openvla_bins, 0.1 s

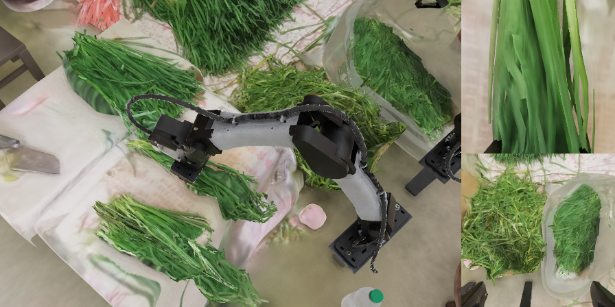R 465 -366 898, -28 9 96, 76 -58 28, 93. L -109 39 1001, -24 32 92, 47 -79 40, 51. Camera 941, 0 -46 -89

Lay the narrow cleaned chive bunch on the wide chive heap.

128 128 128 128 128 128 255 127 127 127 129 127 128 122
